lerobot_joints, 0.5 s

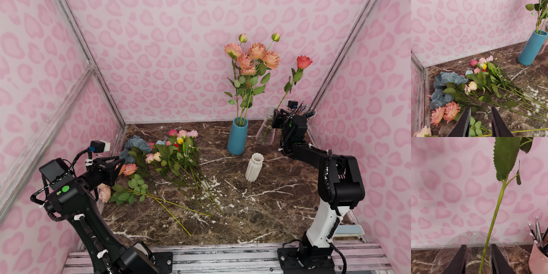R joints 0 111 70 39 -2 5, 575 -296 237, 100 3 -5, 3 -99 -10, 30. L joints 45 64 66 -54 60 46, 274 370 309, 84 -39 -38, -42 -91 1, 25. Camera -96 71 876, 63 -1 -77, -3 -100 -1
{"right_j1.pos": 0.3, "right_j2.pos": 111.1, "right_j3.pos": 69.5, "right_j4.pos": 38.9, "right_j5.pos": -1.7, "right_j6.pos": 4.8, "right_grip.pos": 32, "left_j1.pos": 45.1, "left_j2.pos": 63.8, "left_j3.pos": 66.3, "left_j4.pos": -53.7, "left_j5.pos": 60.4, "left_j6.pos": 46.2, "left_grip.pos": 28}

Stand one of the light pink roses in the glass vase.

{"right_j1.pos": 3.5, "right_j2.pos": 94.0, "right_j3.pos": 57.3, "right_j4.pos": 30.5, "right_j5.pos": -0.5, "right_j6.pos": 3.5, "right_grip.pos": 32, "left_j1.pos": 45.1, "left_j2.pos": 63.8, "left_j3.pos": 66.3, "left_j4.pos": -53.7, "left_j5.pos": 60.4, "left_j6.pos": 46.2, "left_grip.pos": 27}
